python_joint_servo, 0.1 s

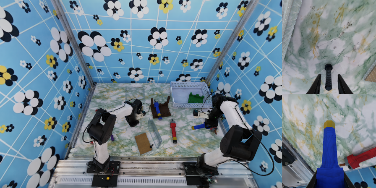R joints -16 90 74 -80 0 -82, 236 -375 139, -10 2 -100, 90 -42 -10, 36. L joints -31 106 69 -53 1 25, 283 137 34, 0 0 -100, -82 -57 0, 25. Camera -124 65 896, 64 1 -77, 1 -100 0
right.servo_j([-0.285, 1.573, 1.289, -1.404, 0.005, -1.425])
right.gripper.move(0.036)
left.servo_j([-0.542, 1.856, 1.212, -0.922, 0.017, 0.430])
left.gripper.move(0.025)

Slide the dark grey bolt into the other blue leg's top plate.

right.servo_j([-0.340, 1.625, 1.291, -1.301, -0.269, -1.485])
right.gripper.move(0.000)
left.servo_j([-0.542, 1.861, 1.211, -0.918, 0.016, 0.421])
left.gripper.move(0.000)
